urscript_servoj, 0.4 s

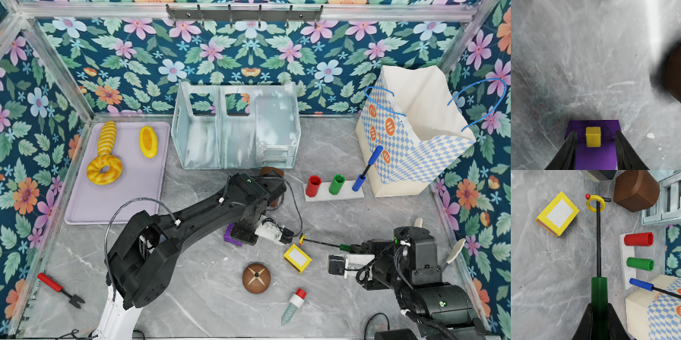R joints 6 39 37 -48 -14 -79, 209 -244 154, 58 29 -76, 80 -8 59, 14. L joints -46 124 99 -64 2 62, 290 6 43, 0 0 -100, -94 33 0, 36. Camera -5 -2 853, 53 -1 -85, 0 -100 1
servoj([0.1131, 0.6822, 0.6512, -0.8433, -0.2404, -1.3858]) # right
rq_move(215) # right
servoj([-0.8052, 2.1571, 1.7358, -1.1148, 0.0280, 1.0902]) # left
rq_move(155) # left

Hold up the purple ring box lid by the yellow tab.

rq_move(255) # right
servoj([-0.8012, 2.1637, 1.6994, -1.0710, 0.0246, 1.0953]) # left
rq_move(156) # left
